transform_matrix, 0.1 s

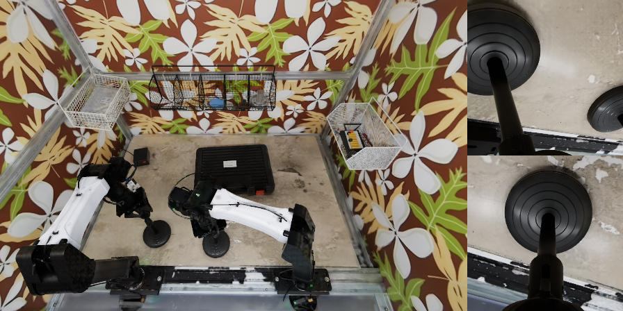R 124 19 186, 0 0 -100, 33 -94 0, 36. L 193 265 176, -8 -32 -94, 48 -84 25, 34. Camera -101 -70 889, 62 2 -79, 1 -100 -2
right matrix: 0.943 0.333 0.000 0.124 0.333 -0.943 0.004 0.019 0.001 -0.004 -1.000 0.186; gripper: 0.036
left matrix: 0.877 0.475 -0.075 0.193 0.429 -0.843 -0.324 0.265 -0.217 0.252 -0.943 0.176; gripper: 0.034

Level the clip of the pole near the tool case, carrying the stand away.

right gripper: 0.027
left matrix: 0.876 0.477 -0.079 0.192 0.418 -0.830 -0.369 0.258 -0.241 0.290 -0.926 0.180; gripper: 0.032
